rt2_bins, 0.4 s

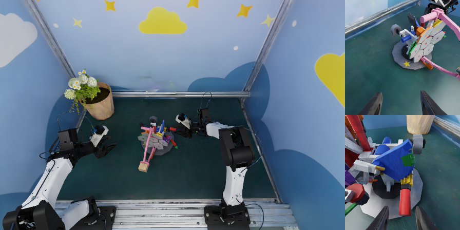R 415 -83 106, 20 88 -43, 97 -22 -2, 35. L 286 241 190, 59 -65 -47, -74 -67 0, 54. Camera -122 -54 889, 63 0 -77, 0 -100 0

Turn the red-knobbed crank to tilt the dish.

0 128 134 124 127 129 130 162 128 128 128 128 128 128 110
